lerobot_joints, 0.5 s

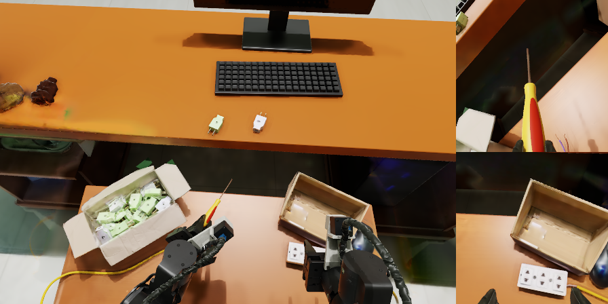R joints 4 72 62 -33 1 1, 366 -209 227, 72 3 -69, 4 -100 0, 57. L joints -28 93 50 14 -8 33, 424 37 149, 83 -27 -49, -52 -67 -53, 17. Camera 250 -20 850, 46 1 -89, 4 -100 1
{"right_j1.pos": 3.5, "right_j2.pos": 72.3, "right_j3.pos": 61.6, "right_j4.pos": -32.9, "right_j5.pos": 1.2, "right_j6.pos": 0.8, "right_grip.pos": 62, "left_j1.pos": -27.7, "left_j2.pos": 93.4, "left_j3.pos": 50.1, "left_j4.pos": 14.1, "left_j5.pos": -8.3, "left_j6.pos": 32.6, "left_grip.pos": 19}

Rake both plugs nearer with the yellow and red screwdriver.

{"right_j1.pos": 16.1, "right_j2.pos": 99.1, "right_j3.pos": 80.8, "right_j4.pos": -18.4, "right_j5.pos": 19.1, "right_j6.pos": 12.2, "right_grip.pos": 63, "left_j1.pos": -39.8, "left_j2.pos": 110.6, "left_j3.pos": 37.4, "left_j4.pos": 46.6, "left_j5.pos": -16.5, "left_j6.pos": -6.5, "left_grip.pos": 0}
